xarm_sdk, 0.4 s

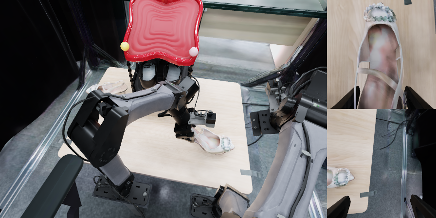R 227 -278 251, 52 -22 -83, 9 -95 31, 91. L 236 -50 102, -3 -49 -87, -100 3 2, 68. Camera -121 0 700, 60 11 -79, 18 -98 0
right.set_servo_cartesian([227.2, -277.7, 251.4, 159.3, -28.1, 15.3])
right.set_gripper_position(845)
left.set_servo_cartesian([235.5, -50.3, 102.4, 178.8, -29.5, -91.3])
left.set_gripper_position(631)

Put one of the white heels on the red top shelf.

right.set_servo_cartesian([227.2, -277.6, 251.3, 159.4, -28.1, 15.3])
right.set_gripper_position(850)
left.set_servo_cartesian([256.1, -40.0, 191.2, 182.7, -29.6, -72.6])
left.set_gripper_position(266)
